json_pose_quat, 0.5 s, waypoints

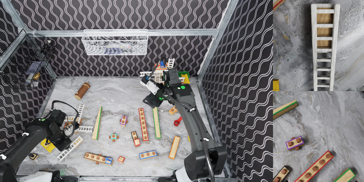R 360 -159 280, 41 56 -72, 81 -58 2, 70. L 182 292 81, 1 1 -100, -61 -79 -1, 45. Camera -101 -108 914, 62 1 -79, 1 -100 -1
{"right": {"position": [0.360, -0.159, 0.280], "rotation": [0.164, -0.822, -0.428, -0.337], "gripper": 0.070}, "left": {"position": [0.182, 0.292, 0.081], "rotation": [0.006, -0.947, 0.321, -0.004], "gripper": 0.045}}

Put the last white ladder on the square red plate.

{"left": {"position": [0.178, 0.290, 0.071], "rotation": [0.002, -0.944, 0.330, 0.005], "gripper": 0.046}}
